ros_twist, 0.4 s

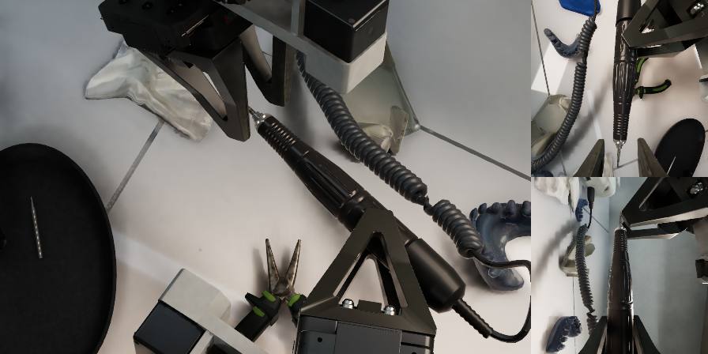R 206 -25 105, 94 33 -8, 9 1 100, 22. L 245 69 112, -31 -50 -81, -95 25 21, 30. Camera -24 -77 753, 34 17 -93, 47 -88 1

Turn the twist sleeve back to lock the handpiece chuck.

right_twist: {linear: {x: 0.000, y: 0.000, z: 0.000}, angular: {x: 0.00, y: 0.00, z: 0.00}}
right_gripper: {position: 0.000}
left_twist: {linear: {x: -0.006, y: -0.017, z: -0.006}, angular: {x: -0.56, y: 0.41, z: 0.12}}
left_gripper: {position: 0.030}
